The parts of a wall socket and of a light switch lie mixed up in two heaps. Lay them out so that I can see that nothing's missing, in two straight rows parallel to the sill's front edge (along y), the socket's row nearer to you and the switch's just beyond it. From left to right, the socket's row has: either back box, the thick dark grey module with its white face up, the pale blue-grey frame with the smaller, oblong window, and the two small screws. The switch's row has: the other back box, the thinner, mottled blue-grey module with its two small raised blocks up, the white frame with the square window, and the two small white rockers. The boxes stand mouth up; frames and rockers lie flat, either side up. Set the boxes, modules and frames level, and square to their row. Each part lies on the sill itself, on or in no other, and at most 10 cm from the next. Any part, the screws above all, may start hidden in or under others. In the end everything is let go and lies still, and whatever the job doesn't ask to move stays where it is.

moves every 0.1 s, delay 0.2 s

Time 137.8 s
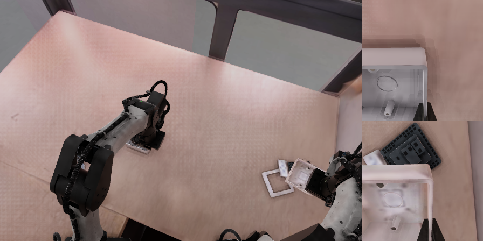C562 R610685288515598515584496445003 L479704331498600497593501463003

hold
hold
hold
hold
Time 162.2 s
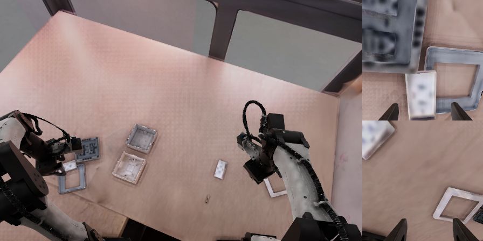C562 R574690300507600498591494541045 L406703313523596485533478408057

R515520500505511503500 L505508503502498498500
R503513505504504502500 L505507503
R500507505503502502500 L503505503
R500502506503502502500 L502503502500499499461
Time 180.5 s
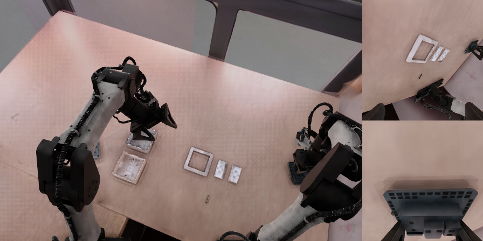C562 R614704306502596473600499502055 L489669332570570482571436527090

R498490498499500501487 L518449491510496476500
R498479498 L525454488511501483500
R498468498 L520455488509502486500
R498459499 L513454488508502488500
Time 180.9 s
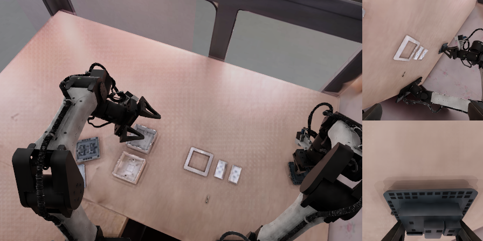C562 R614704306502596473600499502055 L486666332582556490556424534093

R499454500 L509454488508501489500
R498458498 L509455488508501489500
R497463497501500500490 L509455488508501489500
R496470496 L509455488507501489500
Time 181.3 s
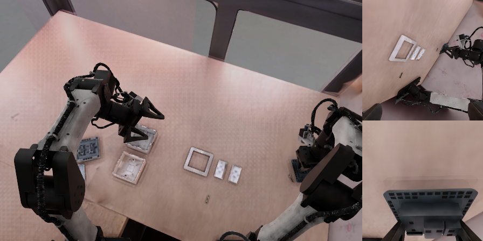C562 R615697307501596472600500502055 L487665332583555490555424533093

R497474497 L509455488507501489500
R498474499 L508458488507501490500
R499475500503500498490 L506465489505501492500
R499475500503501498490 L505476491502501494500
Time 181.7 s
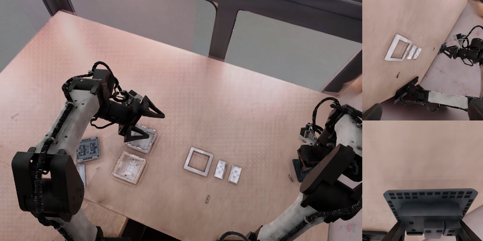C562 R614696306500596470600501503055 L488660332585552492552420530093

R499475500503501498490 L503487495500501496500
R500478500503501498490 L502494499
R499485499 L500497501
R499495498 L500499502
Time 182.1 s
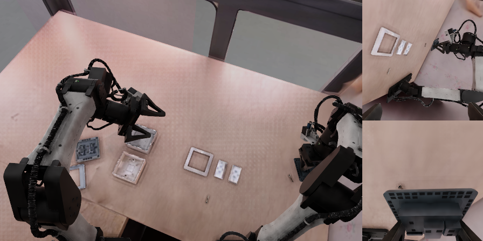C562 R614691306502596473600499503055 L489654329588547492547417529093

R499502499 L499502502
R500503500 L499503502
R500503501 L499503502
R500503501 L499503502
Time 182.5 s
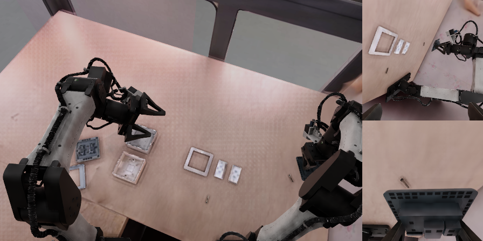C562 R614689306502596473600499503055 L489653329588547492547416528093

R500503501 L499503501
R500503501 L499503501
R500503501 L499503501
R500503501 L500503501
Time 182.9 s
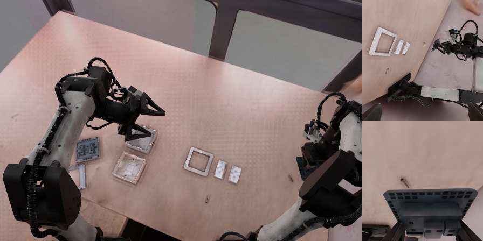C562 R614689306502596473600499502055 L489653329588547493547416527093

R500503501 L499503501
R501503501 L499503501
R488500507508502498490 L500503501
R476498513517504497490 L500503501
R451490518531505497490 L500503501
R433478526544506496490 L500503501
R422471533552505499490 L500503501
R421471539555504504490 L500503501
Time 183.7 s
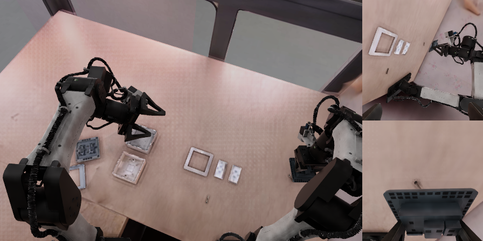C562 R601688305502599489600497497055 L489653329588547493547416527093

R423474541554501511490 L500503501
R422474541552499517490 L500502501
R417466544552496525490
R412456546554493531490
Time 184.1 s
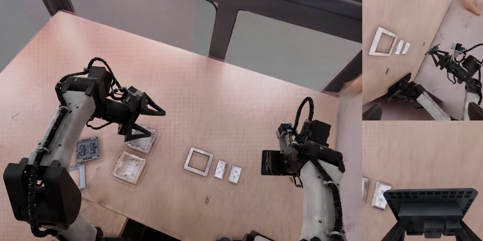C562 R572682310495591540600507497055 L489654329588547492547416528093

R411452542551487534490
R411450537548482535490
R411447531544477536490
R410444527543473536490
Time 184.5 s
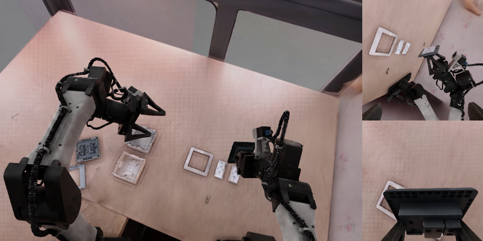C562 R548678316469568566594531512055 L489654329588547492547416528093

R411439523541468536490
R410436520541464535490
R410437516541462533490
R408437510541459532490
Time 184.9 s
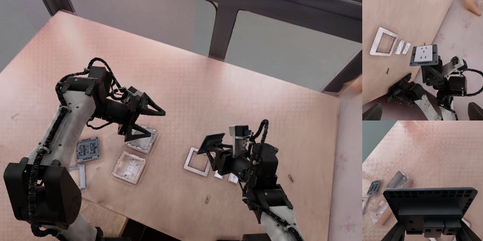C562 R526673323439539569576552539055 L489654329588547492547416528093

R419447507537464526490
R430456506532470522490
R449456502529477517490
R469450501528485513490
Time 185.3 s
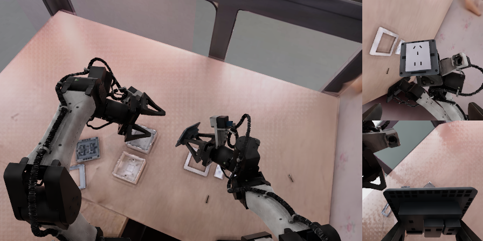C562 R505673328417517552551560562055 L489654329588547492547417528093

R487446497526492510490
R492454497523495508490
R494465496518496506490
R494469496516497505490
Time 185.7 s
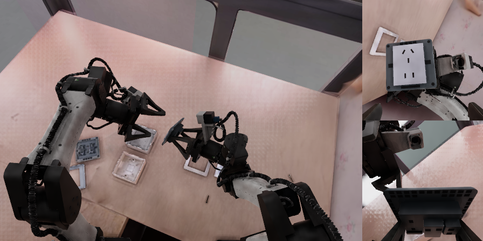C562 R501667329412506548543556571055 L489654329588547492547417528093

R495473497514497504490
R496476497513498503490
R497479498511498503490
R498484499509499502490
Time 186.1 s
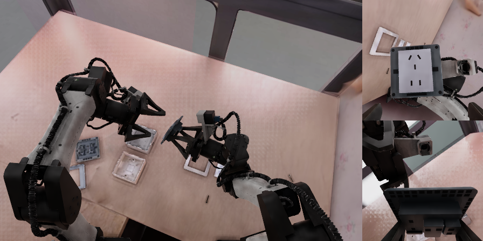C562 R500664328411502546540553575055 L489654329588547492547417528093

R499487499507500502490
R500492500505500501490
R500496500
hold
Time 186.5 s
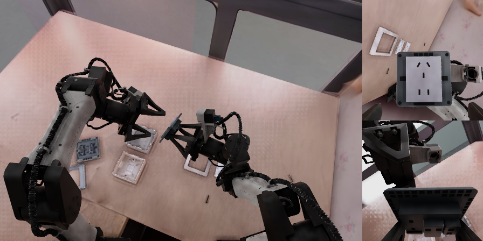C562 R499660328411497545538548579055 L489654329588547492547417528093

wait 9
L502501500
L505502500501501500500
L510505502
L514507505502500500500
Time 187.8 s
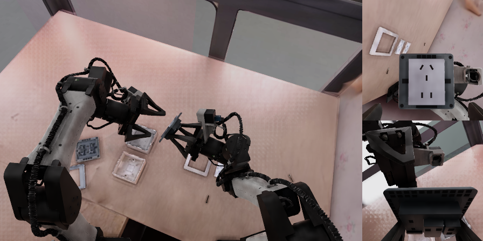C562 R499660328411496545538547580055 L490654329588547492547416528093

L514509503
L512511500500500500500
L506507498
L502502498
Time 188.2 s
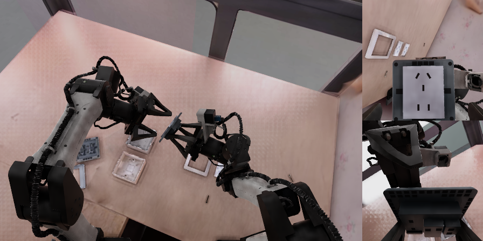C562 R499660328411496545538547580055 L494656330588547491548416527093

L500501498
L499500497
L499500497
L499499497
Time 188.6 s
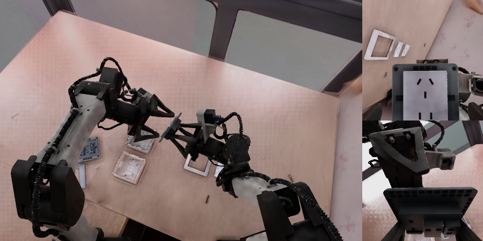C562 R499660328411497545538547579055 L495657330588547491548416527093

L501500496
L503500496
L505499497
L507497498
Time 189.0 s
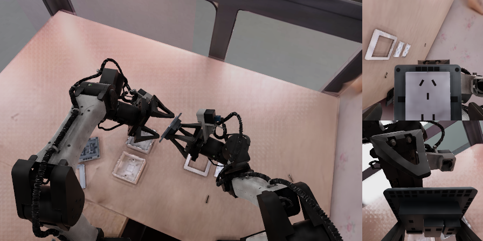C562 R499660328411497545538547579055 L495659329588547490548417528093

L508497500
L508497501503499500500
L509497500503499500500
L508497499
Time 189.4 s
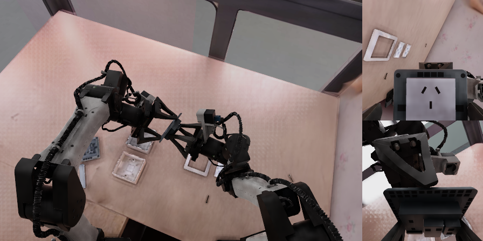C562 R499660328411497545538548579055 L498660329588547490548417529094

L504495498503500500500
L501493497
L499492497
L499492497
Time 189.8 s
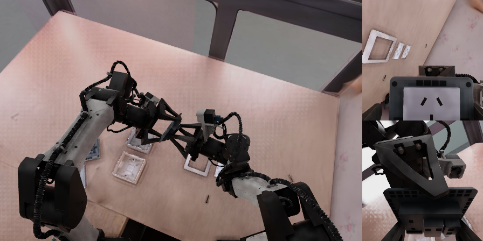C562 R499660328411497545538548579055 L500662329587547490548417529094

L499492497
L499492497
L499492498503500500474
L499492498503500500474
R501498501 L499496498501500500485
R502500502 L500498498500500500487
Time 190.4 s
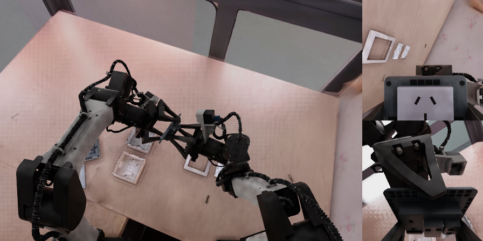C562 R499660327410497544537547580055 L500660329588548491548416527082

R502501502 L500499498500500500487
L500499499500500500487
hold
hold
hold
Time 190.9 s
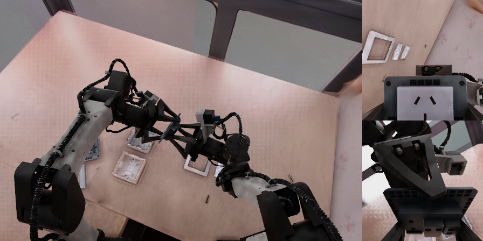C562 R499660327410496544537547580055 L500660329587548492548416526082

hold
R501501501499501500525
R501501501499501500525
R507501497499500500518
R513502492
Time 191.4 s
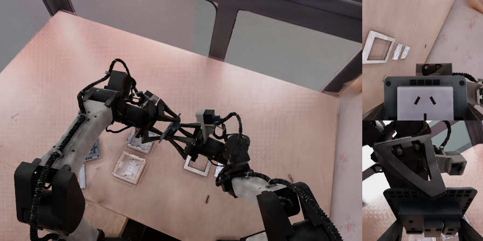C562 R499660328410496544537547580078 L500660329587548492548416526082

R529506485497500499500
R540512476496500498500
R556524471490510492500 L494511496506502510490
R564534471485520486500 L488522493512505520490
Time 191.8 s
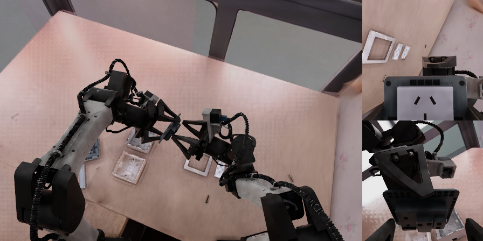C562 R508659328413496550542546578079 L500660329587548492548416526082

R569542471479527477500 L483532487520508530490
R571553475473531471500 L481537483526511536490
R573569478462531465500 L479539481531511539490
R581574477455533461500 L478538486535510540490
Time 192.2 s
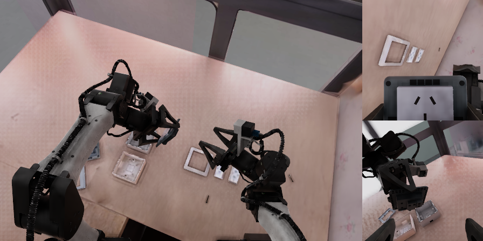C562 R529656321429506570567537564079 L497666324574567494567426512082

R588565474452529455488 L478537492539508539490
R592558467450524452488 L479534500543506537490
R591560455442514450482 L480533502545504535490
R586564445434504452488 L481530504547503533490
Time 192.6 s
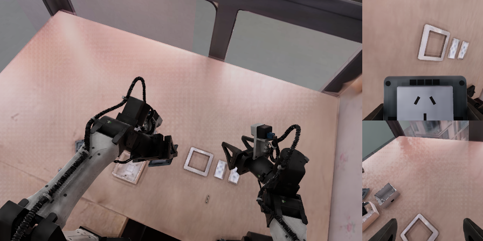C562 R553665322465545582593523528068 L493679310545589508588457483082

R573565441430494462482 L486531508542502525490
R565553440431488470488 L490532512537500518490
R562536446435482478482 L496529518526498509490
R560524453438479485488 L501524518517498504490
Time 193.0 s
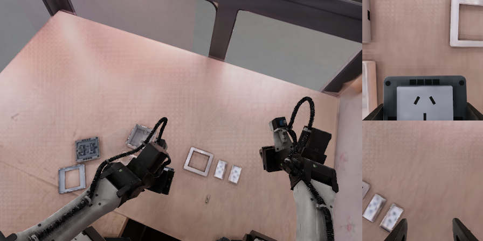C562 R583680314503593535598490518042 L487696300520591535592494462082

R552528461446481493490 L505513522513497499490
R544534467454484499500 L506513520509497499490
R520534467467490504500 L502513515507498501490
R503531470478496507500 L500513512505498502490
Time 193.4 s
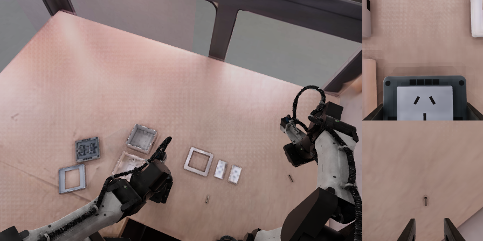C562 R604688312513599495593489536030 L486703300519589540592498461082

R491519473486498507500 L500507513505498502490
R488513475488499507500 L501504514505498502490
R487513476488500507500 L500504512505498502490
R487513476489500507500 L499504511504498502490
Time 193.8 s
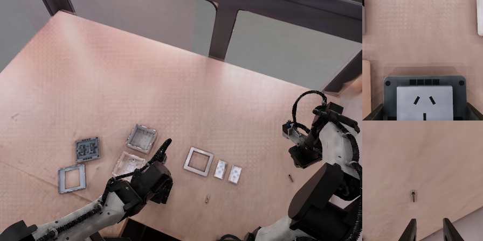C562 R606691311514599490592491539030 L486704300519589541592498461082

R487513476489500507500 L499504511504498502490
R487513476489500507500 L499504510504498503490
R489511479490500507500 L498503508503498503490
R490507483491500506500 L497503505502499503490
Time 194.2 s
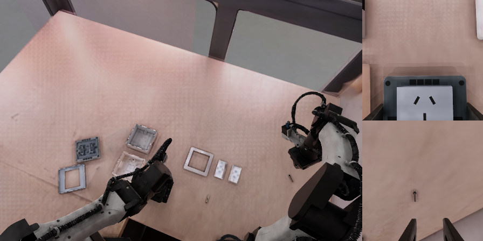C562 R605693309513598487592493540030 L487704302519588543592499462082

R492504487493500504500 L497503502
R494501491496500503500 L497503501
R496500495 L497503499
R498500498 L497503498
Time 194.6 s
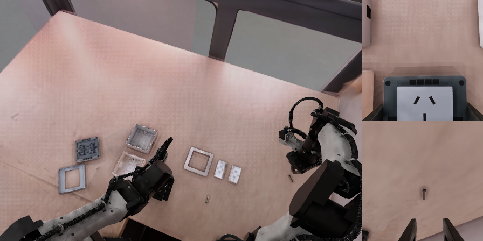C562 R603695305508598481592500540030 L487704304518587546593500463082

L498503498
L498503498
L498503498
L498503497
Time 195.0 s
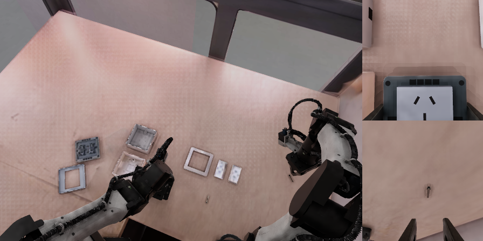C562 R603695304508598479592501540030 L487704304518587547593501463082

L498503497
L498503497
L498503497
L498503497
L498503497
R503509503502502499500 L498502497498500501514
R506519505504505498500 L498502497498500501514
R507525504504505498500 L498501497498500501511
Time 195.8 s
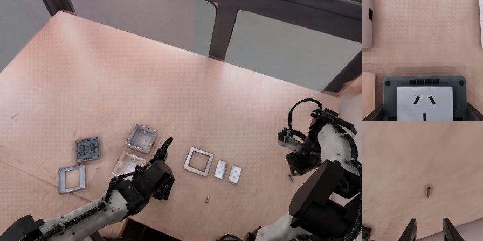C562 R603696304507597479592502539030 L486705304517587546593502463088

R508526505504504498500 L501497500
R507523506504503498500 L500490497
R506521506504502498500 L498485493500499499500
R506517506503502498500 L496474487
